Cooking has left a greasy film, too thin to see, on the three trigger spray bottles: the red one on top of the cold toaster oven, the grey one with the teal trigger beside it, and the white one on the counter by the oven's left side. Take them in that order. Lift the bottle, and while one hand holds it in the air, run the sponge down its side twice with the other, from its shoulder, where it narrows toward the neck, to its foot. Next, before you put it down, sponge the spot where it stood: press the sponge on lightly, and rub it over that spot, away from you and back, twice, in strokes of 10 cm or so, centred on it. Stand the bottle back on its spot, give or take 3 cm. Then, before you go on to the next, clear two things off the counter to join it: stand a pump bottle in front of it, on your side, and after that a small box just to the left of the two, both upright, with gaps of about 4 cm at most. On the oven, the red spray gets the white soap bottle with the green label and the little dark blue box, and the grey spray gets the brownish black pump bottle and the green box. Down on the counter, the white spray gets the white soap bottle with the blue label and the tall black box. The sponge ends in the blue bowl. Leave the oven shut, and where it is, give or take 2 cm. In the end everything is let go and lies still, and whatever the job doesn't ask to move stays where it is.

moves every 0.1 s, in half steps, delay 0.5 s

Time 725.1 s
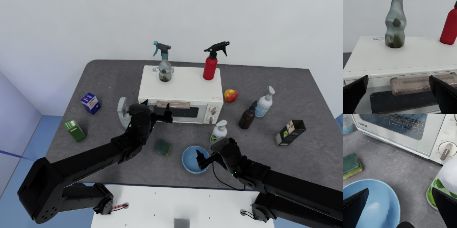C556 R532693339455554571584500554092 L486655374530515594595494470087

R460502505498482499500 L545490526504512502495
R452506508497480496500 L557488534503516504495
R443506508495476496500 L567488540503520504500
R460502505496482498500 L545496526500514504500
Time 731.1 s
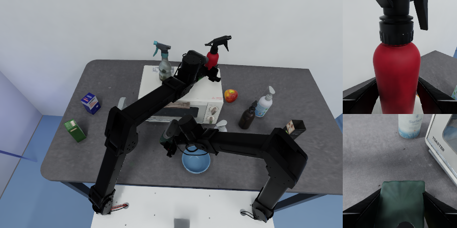C556 R492696350430564533542499591052 L540640413565517574575501434048

R509482495503496504490 L500492500
R509484495503496504490 L500496500
R509482495502496505490
R506482496502496505490
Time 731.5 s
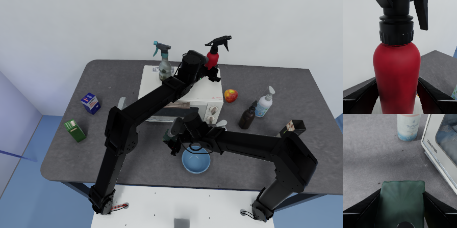C556 R495692350429563533542500591052 L540639413565517574575501434048

R502488496
R500492496
R500492496
R500492496
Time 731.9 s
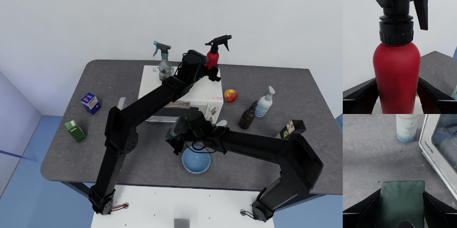C556 R497689350428561533541499591052 L540639413565517574575501434048

R499494497
R497494496
R499496497
R499496497
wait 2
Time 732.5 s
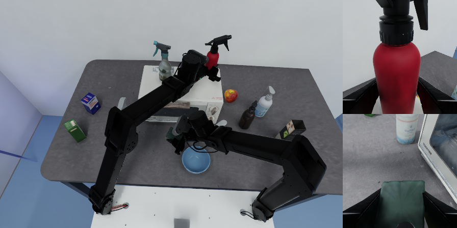C556 R497689349427561533541499591052 L540639413565517574575501434048

hold
R510492489503502504490 L497498488500506500490
R520484481503506508490 L494500477500512500490
R533466474506510514490 L491500464502518501490
